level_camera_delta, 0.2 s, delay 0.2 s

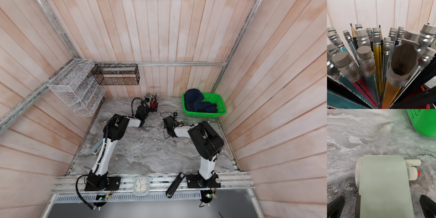R 92 771 446, 16 71 68, 98 -2 -22, 108. L -104 705 643, 39 2 92, 92 0 -39, 107. Camera 799, 0 78 62, 100 0 0

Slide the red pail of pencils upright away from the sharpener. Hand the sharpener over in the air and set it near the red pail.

R501503503500498501500 L500503500499500500500
